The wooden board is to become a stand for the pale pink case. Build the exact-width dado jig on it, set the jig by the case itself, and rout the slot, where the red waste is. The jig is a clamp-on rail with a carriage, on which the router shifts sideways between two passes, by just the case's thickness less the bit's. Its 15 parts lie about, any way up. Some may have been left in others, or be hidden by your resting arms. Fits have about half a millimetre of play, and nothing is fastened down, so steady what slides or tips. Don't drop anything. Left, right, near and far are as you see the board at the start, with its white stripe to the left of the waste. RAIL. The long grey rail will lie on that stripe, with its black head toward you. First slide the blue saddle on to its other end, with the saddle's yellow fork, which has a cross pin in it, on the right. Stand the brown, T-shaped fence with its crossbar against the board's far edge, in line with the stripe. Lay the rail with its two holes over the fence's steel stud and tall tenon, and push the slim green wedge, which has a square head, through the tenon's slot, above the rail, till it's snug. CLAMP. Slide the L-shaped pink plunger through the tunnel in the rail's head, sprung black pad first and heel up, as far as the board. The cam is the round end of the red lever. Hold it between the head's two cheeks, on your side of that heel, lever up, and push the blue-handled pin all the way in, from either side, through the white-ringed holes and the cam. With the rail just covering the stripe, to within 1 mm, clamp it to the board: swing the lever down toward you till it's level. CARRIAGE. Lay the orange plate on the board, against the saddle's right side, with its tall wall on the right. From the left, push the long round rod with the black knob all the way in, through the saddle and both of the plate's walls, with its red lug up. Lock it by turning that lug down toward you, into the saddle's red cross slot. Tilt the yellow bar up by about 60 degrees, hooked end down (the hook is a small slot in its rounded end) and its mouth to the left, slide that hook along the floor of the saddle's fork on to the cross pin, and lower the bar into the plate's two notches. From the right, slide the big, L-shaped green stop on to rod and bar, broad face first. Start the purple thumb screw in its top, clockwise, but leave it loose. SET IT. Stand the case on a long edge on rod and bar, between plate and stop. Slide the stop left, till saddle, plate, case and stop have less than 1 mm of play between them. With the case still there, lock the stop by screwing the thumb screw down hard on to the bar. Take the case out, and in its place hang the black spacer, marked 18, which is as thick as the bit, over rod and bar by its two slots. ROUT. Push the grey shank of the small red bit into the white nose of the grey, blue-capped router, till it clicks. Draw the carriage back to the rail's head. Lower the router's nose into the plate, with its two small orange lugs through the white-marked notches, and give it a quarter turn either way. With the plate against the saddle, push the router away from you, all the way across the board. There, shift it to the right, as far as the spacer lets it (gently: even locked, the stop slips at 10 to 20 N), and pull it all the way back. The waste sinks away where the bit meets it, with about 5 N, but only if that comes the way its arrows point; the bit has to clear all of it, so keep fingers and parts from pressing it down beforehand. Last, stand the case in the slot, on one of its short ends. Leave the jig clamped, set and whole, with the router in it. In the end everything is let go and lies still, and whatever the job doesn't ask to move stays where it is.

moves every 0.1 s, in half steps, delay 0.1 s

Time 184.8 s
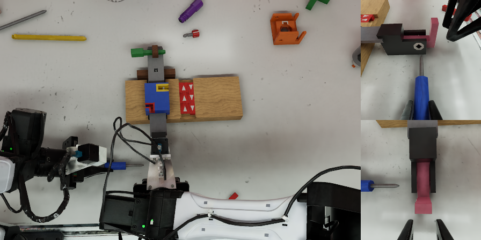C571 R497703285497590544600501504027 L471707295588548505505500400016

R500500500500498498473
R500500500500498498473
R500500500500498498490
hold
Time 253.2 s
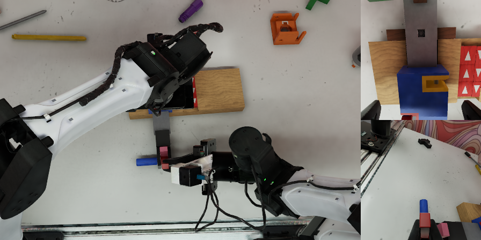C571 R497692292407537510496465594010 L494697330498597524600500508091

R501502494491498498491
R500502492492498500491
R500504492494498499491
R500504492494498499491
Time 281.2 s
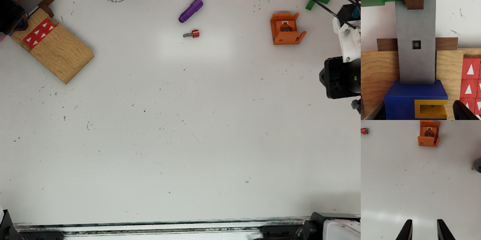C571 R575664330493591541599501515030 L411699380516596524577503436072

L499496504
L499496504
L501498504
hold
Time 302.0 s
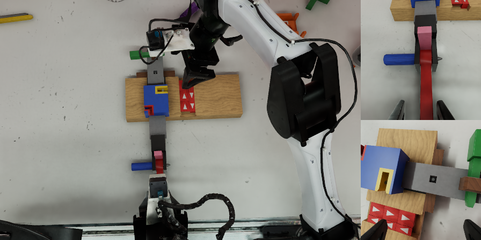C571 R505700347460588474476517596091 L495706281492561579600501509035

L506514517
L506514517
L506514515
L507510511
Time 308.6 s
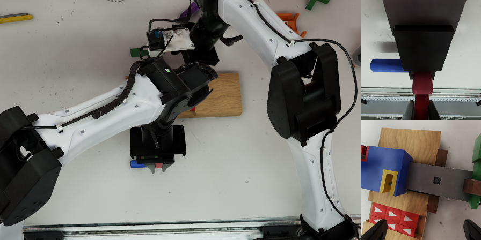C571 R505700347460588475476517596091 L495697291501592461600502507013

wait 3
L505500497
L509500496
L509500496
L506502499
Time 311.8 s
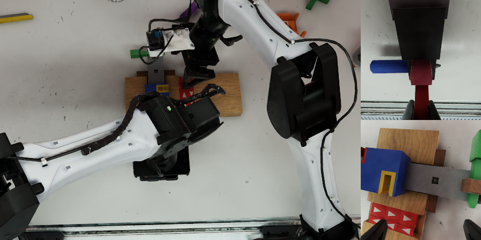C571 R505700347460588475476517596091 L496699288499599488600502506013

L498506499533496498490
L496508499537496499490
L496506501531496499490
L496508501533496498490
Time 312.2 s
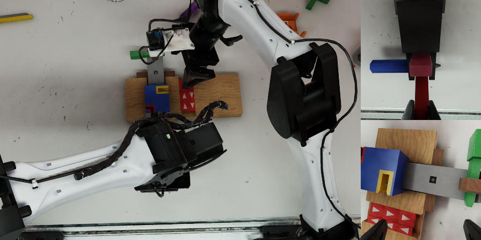C571 R505700347460588475476517596091 L496700286498600503600502507013

L495508503537496499490
L495508503531498499490
L496504507520496497490
L494500508512496497490
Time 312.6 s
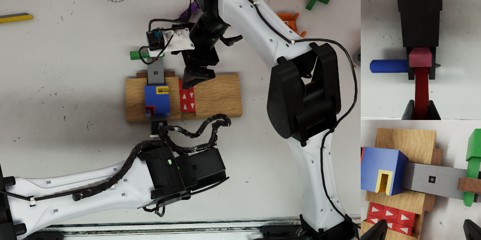C571 R505700347460588475476517596091 L496701285497598517600502507013

L494500508507498496490
L494500508507498496490
L494498508505498497490
L496498507
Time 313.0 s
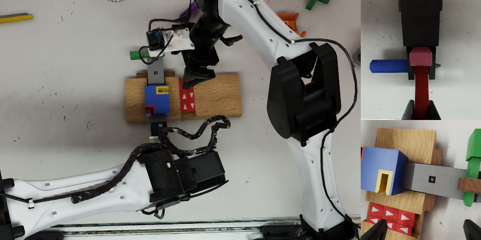C571 R505700347460588475476517596091 L496702285498598519600501507013

L496498507
L495498505
L495498505
L495498505
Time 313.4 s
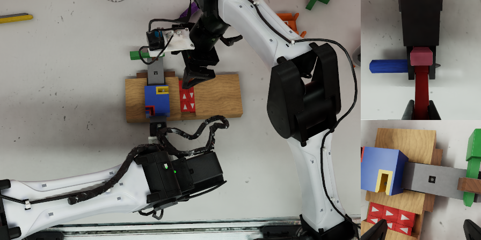C571 R505700347460588475476517596091 L496702285499598519600500507013

L495498505
L497500505
L497500505
L497500505
L497500503
L497500503
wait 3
L498502500511500501490
L498506499519500503490
L498510500528498504490
L496512501534498504490
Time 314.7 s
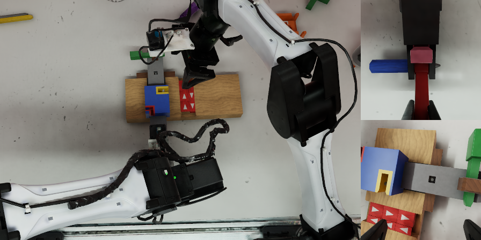C571 R505700347460588475476517596091 L496702285499597525600499508013

L496514501538498503490
L498516500542498504490
L499518502546496503490
L501520504548496503490
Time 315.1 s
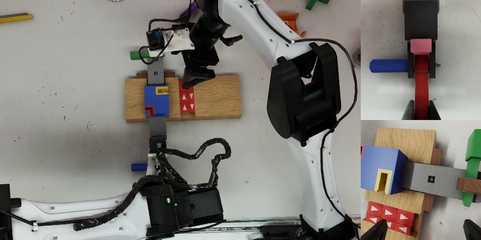C571 R505700347460588475476517596091 L495704284497590543600500507013

L506520507548496501490
L506520507546496501490
L506516509537496499490
L506518509537496499490
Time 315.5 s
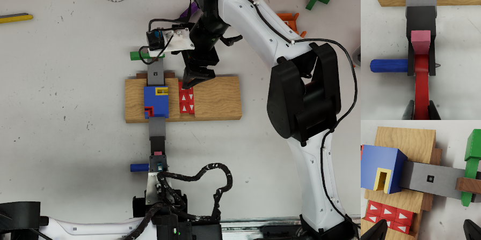C571 R505700347460588475476517596091 L495706283495578563600501507013

L504518509537496499490
L504518509533496500490
L504514509522498499490
L506510507512498499490
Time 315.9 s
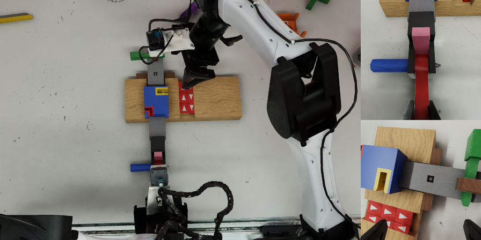C571 R505700347460588475476517596091 L495708283494566575600500507013

L505508505
L505508505
L505508503
L505508503
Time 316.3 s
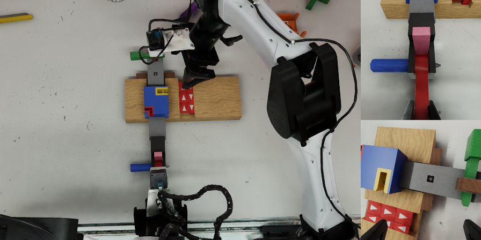C571 R505700347460588475476517596091 L495708283495564577600500507013

L505506503
L505506503
L505504503
L505504503
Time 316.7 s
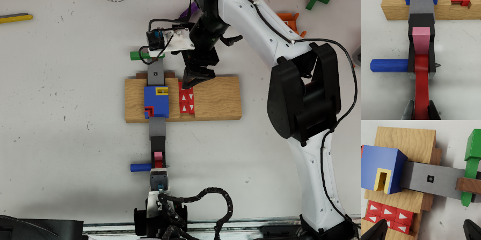C571 R505700347460588475476517596091 L495709283494562578600500507013

L505504503
L504504501
L504504501
L504504499
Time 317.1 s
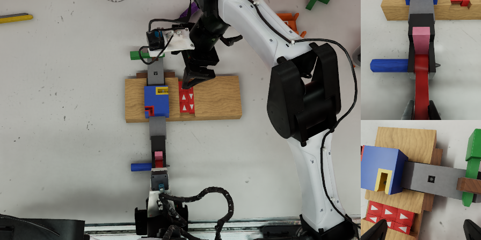C571 R505700347460588475476517596091 L495709284494562579600500508013

L502504500
L502504500
L502504500
L501504498
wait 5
L500502498496500501522
L500502498498500500522
L500502498498500500518
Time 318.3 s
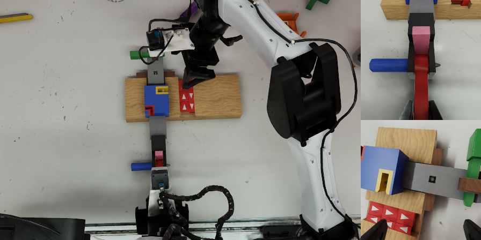C571 R505700347460588475476517596091 L496709284494563578600499509025

L499494494
L500492492
L499492494
L499484486
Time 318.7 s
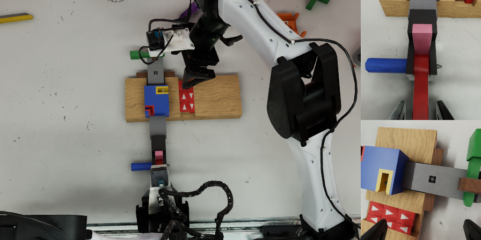C571 R505700347460588475476517596091 L496710285493564577599498510034

L497478480
L499468471
L500462467
L497468478
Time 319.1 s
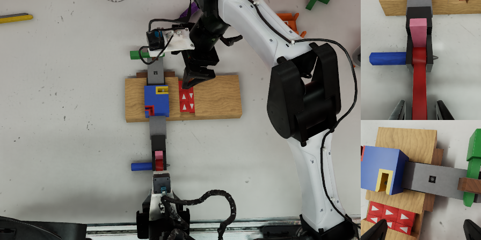C571 R505700347460588475476517596091 L496708281494563577600501507034

L493476489
L490484500
L493484504
L497486503
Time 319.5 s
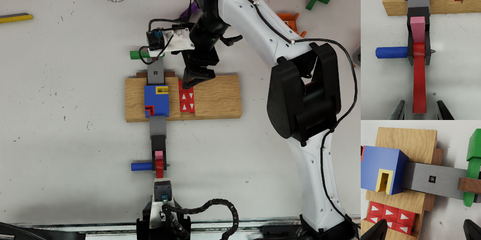C571 R505700347460588475476517596091 L496707278494563578600502506034

L499486502501496494500
L500486502499498494500
L500488502
L500492502
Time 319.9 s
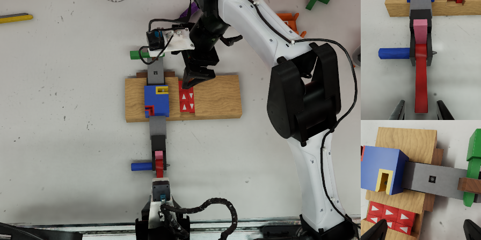C571 R505700347460588475476517596091 L496705278494563578600500507034

hold
L497504503
L498504500
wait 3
L492482508500500502526
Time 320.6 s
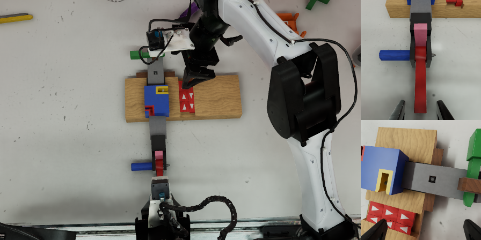C571 R505700347460588475476517596091 L496705278495563577600499508034

L486462518500498502526
L466444537495494505514
L449434554490494511500
L425438572480492517500
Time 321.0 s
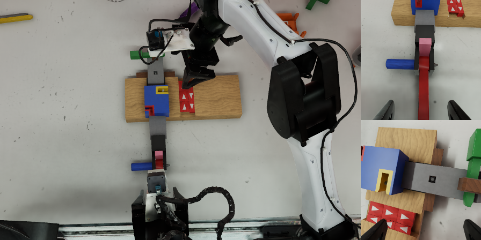C571 R505700347460588475476517596091 L494699282493564576599497511059

L409448582471492526500
L399462591464494527500
L397472591457498525500
L398480589453504520500
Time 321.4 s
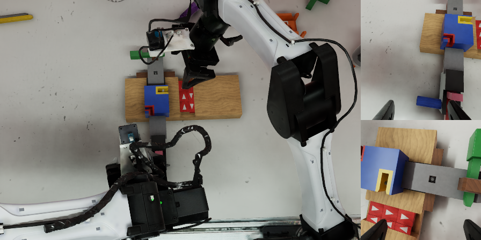C571 R505700347460588475476517596091 L480689298481573566597504523059

L404484587454510513500
L412486587458516504500
L422484593462520495500
L432478601470524487500
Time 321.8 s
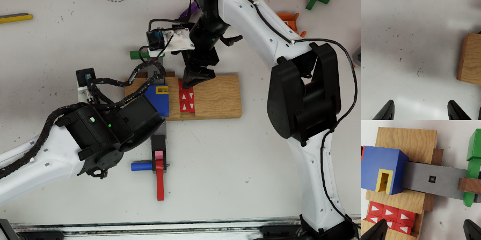C571 R505700347460588475476517596091 L460686314472585546595515529059

L438476610479528481500
L442478615490532478500
L443482621499536478500
L443488629505536480500
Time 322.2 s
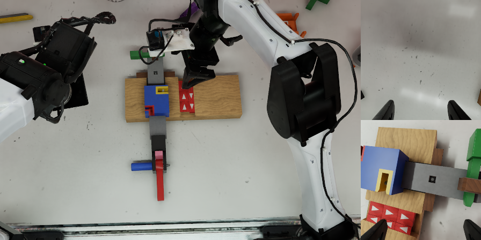C571 R505700347460588475476517596091 L442683329480592534596511526059

L443490636514538482500
L440492642523536486500
L437490647530536488500
L436500650532532494500
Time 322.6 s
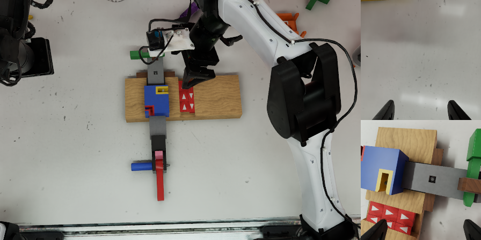C571 R505700347460588475476517596091 L428684345490593536598503518059

L434510652534530498500
L463506616529524499500
L491494580525520500500
L511478555520516499500
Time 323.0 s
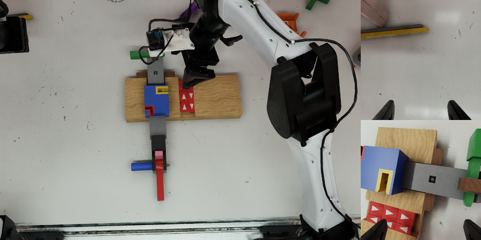C571 R505700347460588475476517596091 L415689359494591542599501511059

L516474548520512499500
L513476544518510500500
L512480540516508500500
L511484534514506499500
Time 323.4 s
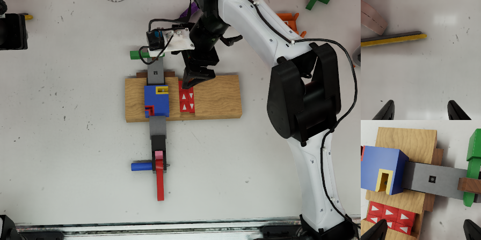C571 R505700347460588475476517596091 L415688362496589544600501507059

L506490525510504500500
L503500514
L501504504
hold
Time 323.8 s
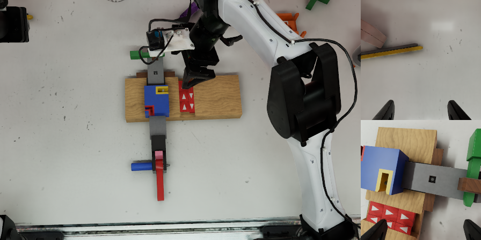C571 R505700347460588475476517596091 L417685366498586550600500504059

hold
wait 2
L493518512492512502500
L486532528487524505500
L478550545481540507500
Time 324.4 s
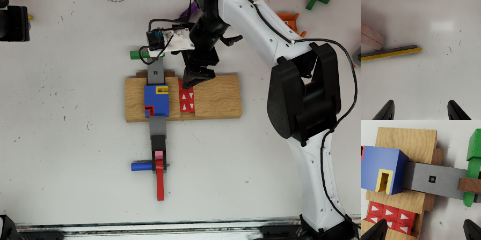C571 R505700347460588475476517596091 L417686368499586550600501501059

L470562545477548508500
L465568544477556506500
L467568543476560504500
L476564535480560501500
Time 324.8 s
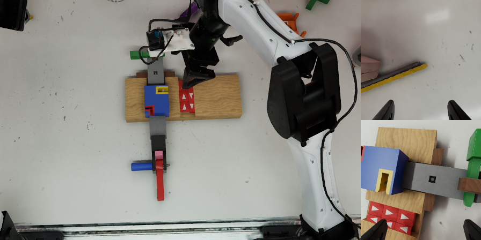C571 R505700347460588475476517596091 L412695380505590543598504480059

L482558527481558498500
L494540499483542496500
L501522485486526495500
L507510469486514495500
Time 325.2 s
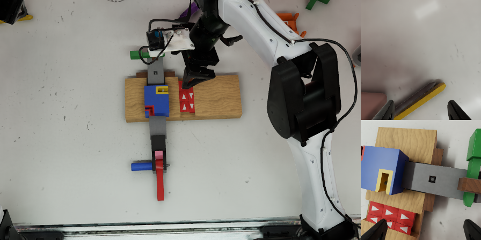C571 R505700347460588475476517596091 L408703388514592536590504457059

L506504476491506496500
L502502483493502496500
L501502485493502496500
L501502485495500497500
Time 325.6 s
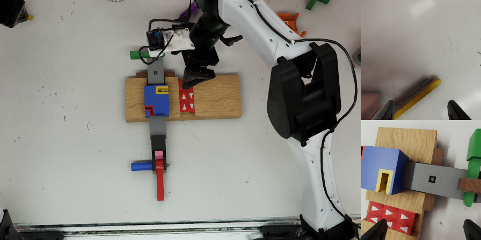C571 R505700347460588475476517596091 L409704386516593533588502453059

L498502490
L497504495
L499504494
L499504494
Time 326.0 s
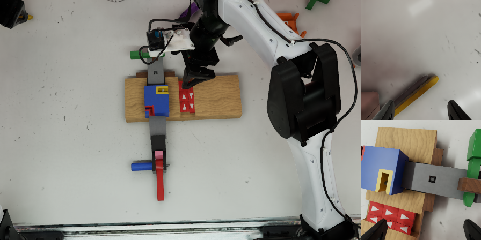C571 R505700347460588475476517596091 L409703386517593532588501452059

L501504496
hold
hold
L500496502
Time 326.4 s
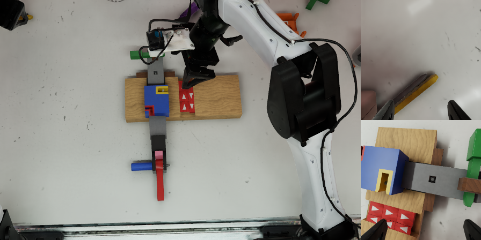C571 R505700347460588475476517596091 L409704385517594531588500453059

L500494502
L500494502
L500496502
L500494502
L499494504
L499492504
L499492504
L502496510504502499500
L508496517
L509506518
L507512519
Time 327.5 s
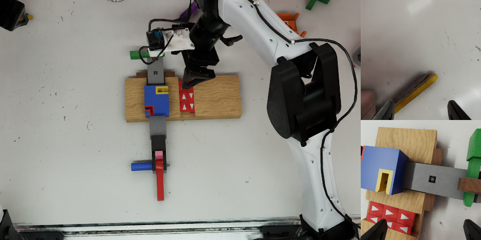C571 R505700347460588475476517596091 L409704385517594531588500453059

L506520517
L506526515
L506532515
L505538513
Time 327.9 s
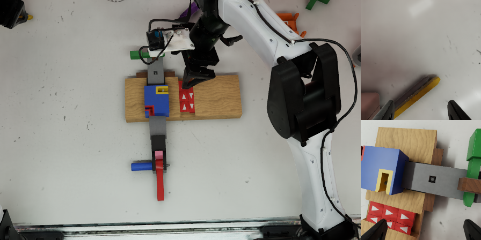C571 R505700347460588475476517596091 L409704386517593533588501453059

L505544513
L505538511
L504532509
L506528509
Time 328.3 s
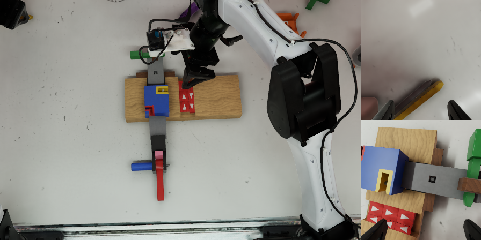C571 R505700347460588475476517596091 L409706387517593533588501453059

L506526507
L505522505
L505514503
L505502503
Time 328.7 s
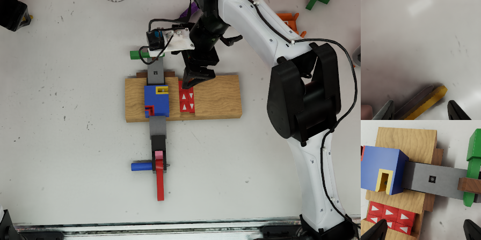C571 R505700347460588475476517596091 L409710388517593532588500453060

L503494503
L500496502
hold
hold
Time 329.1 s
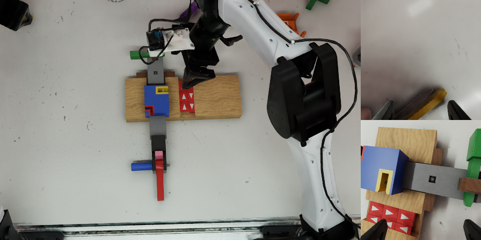C571 R505700347460588475476517596091 L410710388518593532588500452060

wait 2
L499504494500500502500
L500510490499502502500
L500510490
L500508490
L498504492
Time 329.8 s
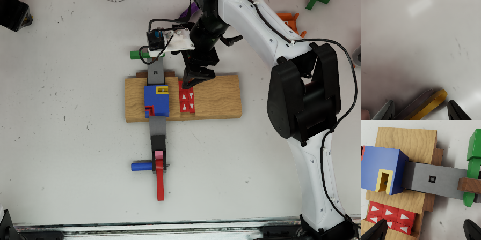C571 R505700347460588475476517596091 L410710388518593532588500452060

L498504492
L498504492
L498504492
L498504492
L499500494
L499500494
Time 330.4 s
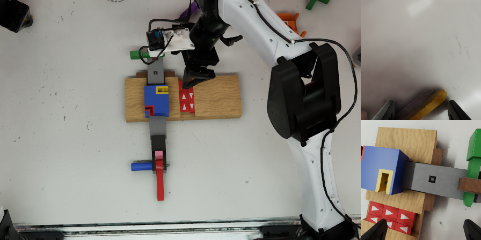C571 R505700347460588475476517596091 L410711388518593532588500452060

L499500494
L499498496
L499500496
L499498496
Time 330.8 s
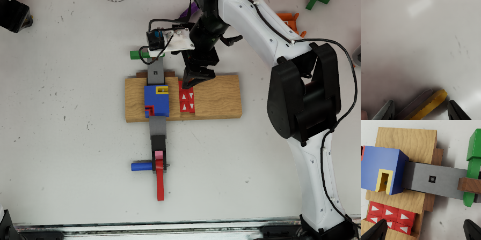C571 R505700347460588475476517596091 L410711388517593532588500452060

L499500496
L499498496
L499500496
L499500496
L499498496498500500495
L499498496498500500495
L499498496498500500495
L500500498500498500495
L500500498500498500495
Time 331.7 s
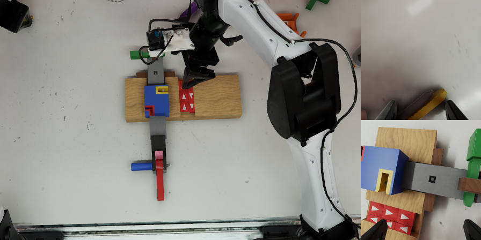C571 R505700347460588475476517596091 L410711387517593532587501452054

L500500500500498500495
L500500500500500498495
L500500502501500498495
L502500501501500498495
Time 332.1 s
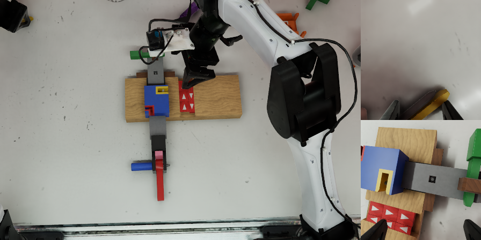C571 R505700347460588475476517596091 L409711387516594531588501452048

L503500503501500498495
L503498503502500500495
L501498504502500500495
L501500504502500500495
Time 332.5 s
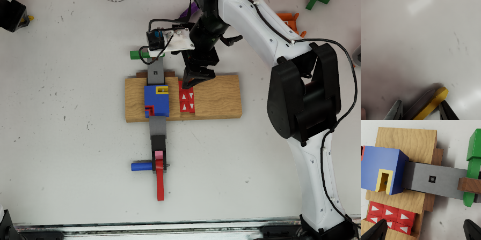C571 R505700347460588475476517596091 L410711387517594531587501452040

L501498504502500500495
L501500504502500500495
L501498504502500500495
L501498504502500500495
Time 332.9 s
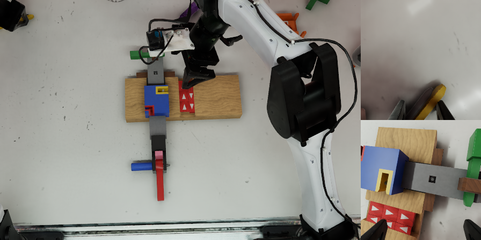C571 R505700347460588475476517596091 L410711387517594531587501452034

L501498504502500500495
L500500502500500500495
L499500502500500500495
L499500502500500500495
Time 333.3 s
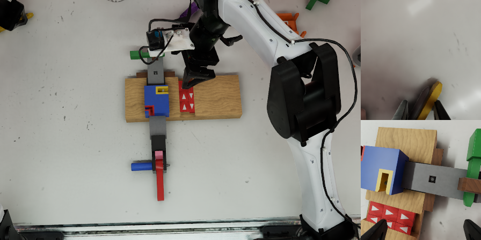C571 R505700347460588475476517596091 L410711387517593531587501452027

L500500502500500500495
L500498502500500500495
L500500502500500500495
L499500502500500500495
